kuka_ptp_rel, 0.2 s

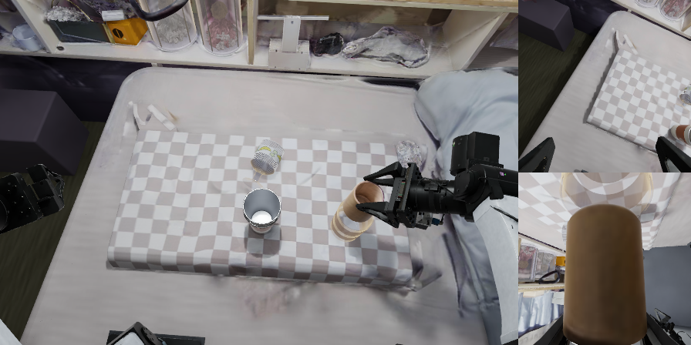R joints -10 87 74 -65 -52 104, 314 -166 221, 26 76 -60, -95 31 -1, 60. L joints 43 71 100 -84 17 11, 222 388 357, 60 16 -78, 40 -91 11, 94. Camera 52 27 816, 44 3 -90, 6 -100 0

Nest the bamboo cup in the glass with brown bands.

R: PTP_REL {A1 0.02, A2 -0.22, A3 -1.73, A4 1.12, A5 0.10, A6 0.40}
R: GRIP(39.0)
L: GRIP(94.6)
